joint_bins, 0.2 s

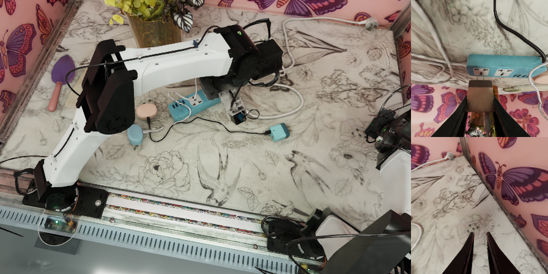R joints -28 61 32 -12 1 0, 281 -450 121, 67 -35 -65, -46 -89 0, 24. L joints -54 135 123 -79 -33 85, 345 -11 95, 44 32 -84, -64 77 -4, 40. Camera -102 -69 700, 43 7 -90, 17 -98 0

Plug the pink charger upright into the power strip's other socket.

128 128 128 128 128 128 67 128 129 127 129 128 128 0
